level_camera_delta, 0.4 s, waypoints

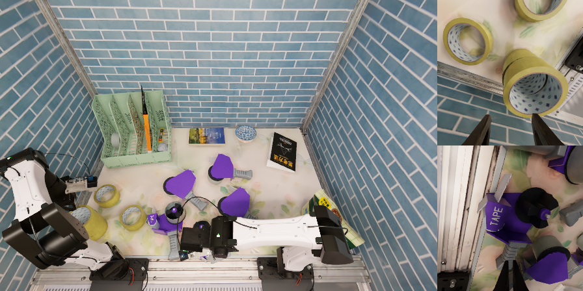R -8 748 185, -8 97 24, -34 -25 91, 5. L -513 691 301, 2 100 -2, 43 -3 -90, 45. Camera 880, 1 77 64, 100 -1 0

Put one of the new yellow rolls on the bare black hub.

R500500500499501500499 L494535503501500501499
